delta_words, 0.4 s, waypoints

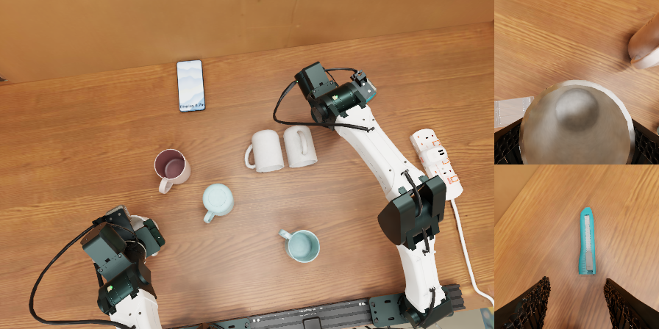R 246 849 337, 44 80 41, 62 6 -78, 54. L -264 845 11, -21 88 42, 88 -2 48, 76. Camera 957, 0 98 20, 100 0 0

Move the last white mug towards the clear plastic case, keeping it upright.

R right 10 down 38 near 2 tipnear 4 cw 1 close 1 L left 3 down 5 away 1 ccw 1 tipleft 1 close 41
